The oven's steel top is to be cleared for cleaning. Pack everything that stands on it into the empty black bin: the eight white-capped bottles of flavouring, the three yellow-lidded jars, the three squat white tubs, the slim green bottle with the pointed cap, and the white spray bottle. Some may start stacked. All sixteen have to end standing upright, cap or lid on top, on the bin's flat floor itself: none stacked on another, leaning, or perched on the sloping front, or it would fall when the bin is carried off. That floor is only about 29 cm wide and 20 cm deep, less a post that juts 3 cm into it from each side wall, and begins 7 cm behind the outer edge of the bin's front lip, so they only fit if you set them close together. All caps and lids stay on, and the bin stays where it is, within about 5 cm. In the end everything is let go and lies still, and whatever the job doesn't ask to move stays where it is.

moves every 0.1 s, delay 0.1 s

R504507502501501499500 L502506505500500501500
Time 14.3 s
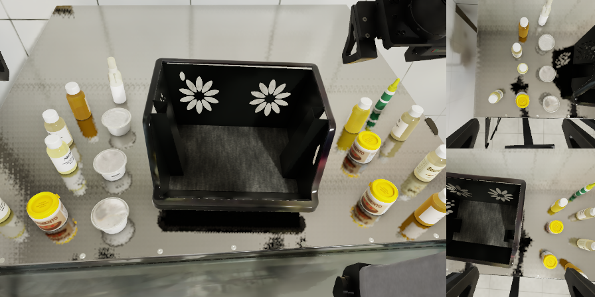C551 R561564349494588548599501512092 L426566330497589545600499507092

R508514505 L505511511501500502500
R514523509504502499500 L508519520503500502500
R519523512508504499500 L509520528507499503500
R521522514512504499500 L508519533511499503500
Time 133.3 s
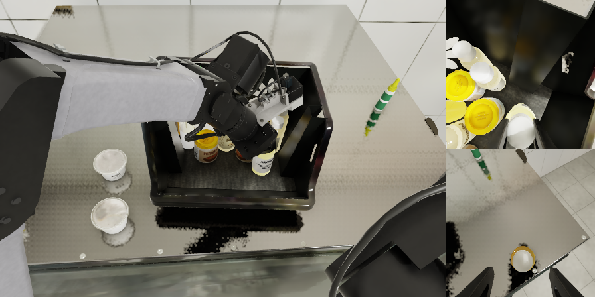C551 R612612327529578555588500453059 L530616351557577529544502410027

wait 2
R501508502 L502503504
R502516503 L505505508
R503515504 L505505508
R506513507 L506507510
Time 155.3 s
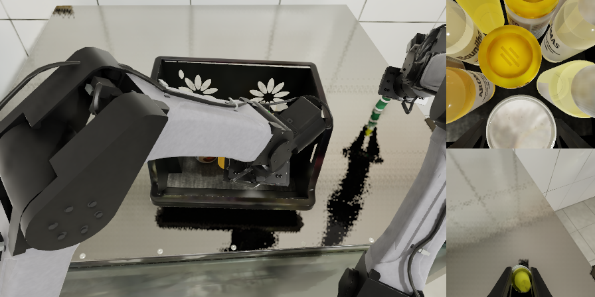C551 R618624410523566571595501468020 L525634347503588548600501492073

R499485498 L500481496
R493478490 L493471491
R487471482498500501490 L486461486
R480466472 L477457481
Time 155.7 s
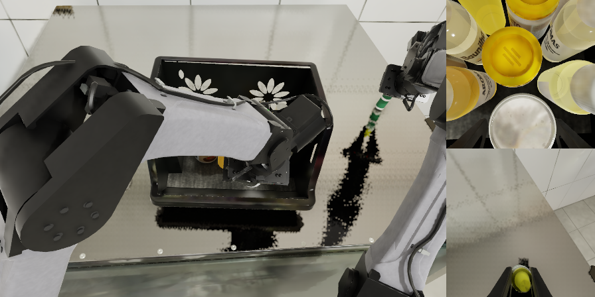C551 R617623410523568570595501468020 L524631346503587548600501492073

R475459465499500500490 L470461476500501501500
R474460461498501500490 L464470474499501503500
R474465460497501501490 L462475475498501504500
R475473458496502502490 L461477476498502504504
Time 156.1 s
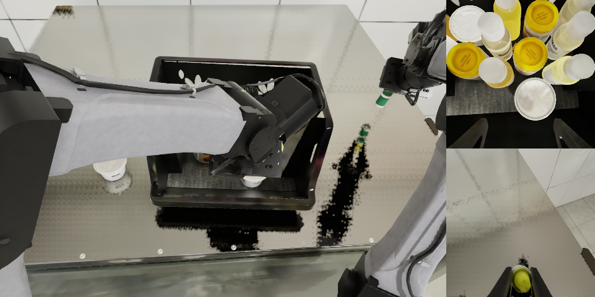C551 R611613402522569569595500469020 L517619341506586551600498492073

R474478456495502503490 L460477477498502504500
R474479455495502502490 L458479477499502504507
R474479455496501502490 L458481478499502504505
R474479454496501502490 L456485479499502504506
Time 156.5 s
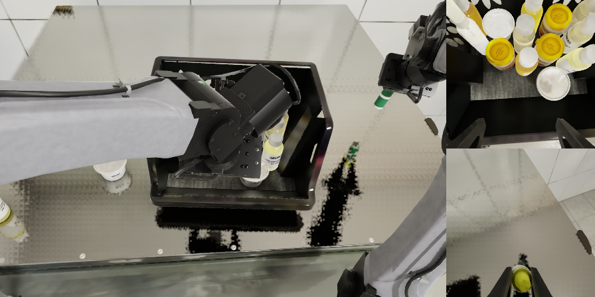C551 R603606392522572566595500469020 L506612336506585552600498491080

R475480454496502502490 L455487480498502504500
R475482453495502502490 L454490482498503504505
R474485452494501503490 L454493484498503504500
R475487451494501503490 L454496486499504504505
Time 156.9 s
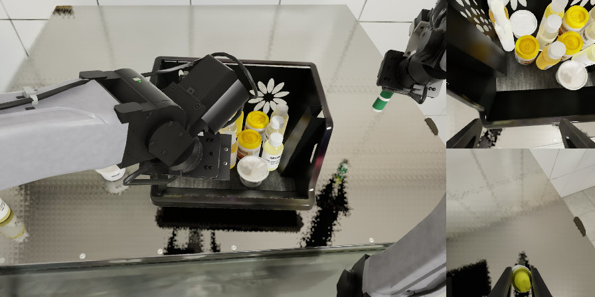C551 R596599382521573565595500469020 L493607332506585553600498491086

R475488450494501503490 L455498487499505503500
R474490449494501503490 L456500489499506503500
R474492449494502502490 L458500492499506503500
R475494449493502502490 L460501496499507503500
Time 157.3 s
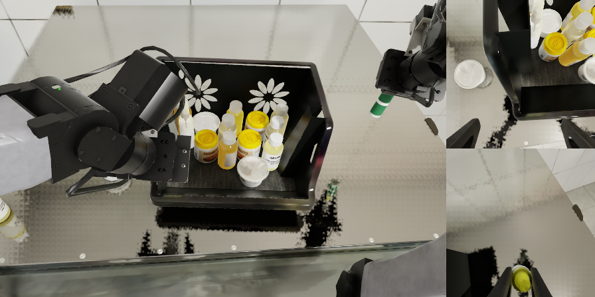C551 R588593371519575563595501470020 L477606330505584554600499492090

R475495449493502502490 L462502498500508502500
R476497449493502502490 L464504503500508502500
R475499448493501503490 L468503509502509501500
R474500448493501502490 L475504519503509500500
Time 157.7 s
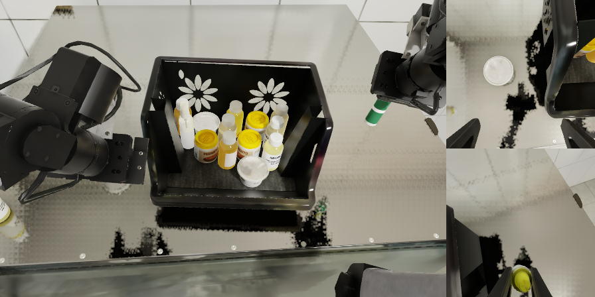C551 R580588360518577561596501471020 L461608330502585552600502492090

R474502449493502502490 L479505526505509499500
R472504450494502502490 L487511532505509499500
R473507451494503502490 L493518535504509499500
R472510454495503501490 L500523534504508499500
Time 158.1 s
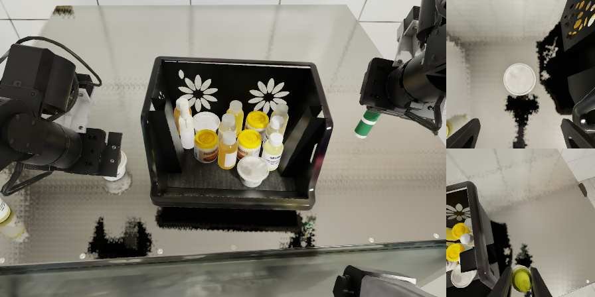C551 R570585349515579560596501473020 L451612336503585552599503490090

R471512458495504501490 L503524532506507498500
R471516464496505500490 L505520526506505498500
R472518470498507499490 L505515522506504498500
R475523477500509498490 L505509519506503498500
